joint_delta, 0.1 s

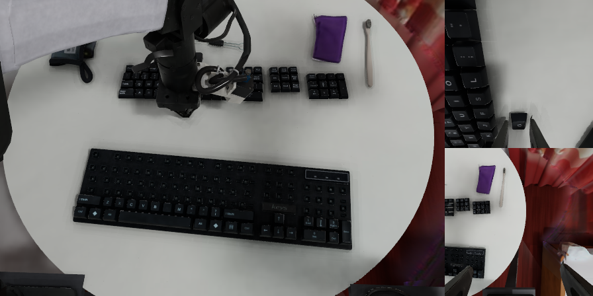R joints -13 78 98 -84 -7 -10, 280 -354 296, 46 2 -89, -1 -100 -3, 92. L joints -35 126 98 -63 0 56, 341 72 21, -1 1 -100, -100 1 1, 21. Camera 26 -13 535, 42 3 -91, 3 -100 -2

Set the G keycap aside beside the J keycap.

L501504506494503501510
